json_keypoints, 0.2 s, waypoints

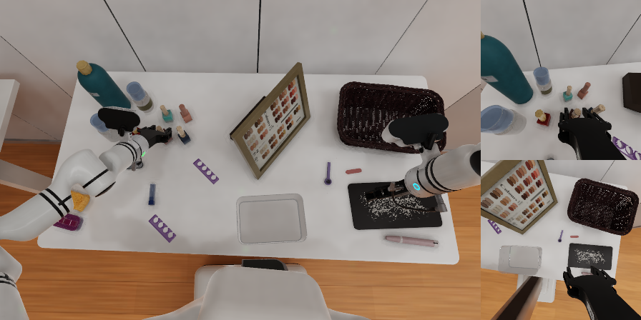R 278 -298 201, 4 1 -100, 18 -98 0, 62. L 485 278 71, 63 -10 -77, -16 -99 1, 43. Camera 145 4 850, 31 4 -95, 3 -100 -3
{"right": {"points": [273.6, -299.0, 321.0, 270.4, -257.9, 201.0, 285.4, -338.5, 201.0]}, "left": {"points": [409.1, 290.5, 162.5, 480.3, 247.0, 70.7, 490.0, 309.0, 70.3]}}

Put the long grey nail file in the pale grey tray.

{"right": {"points": [273.4, -299.0, 320.9, 270.7, -259.8, 201.0, 285.0, -336.7, 201.0]}, "left": {"points": [408.4, 291.5, 163.1, 479.5, 247.4, 71.3, 489.4, 310.5, 70.9]}}
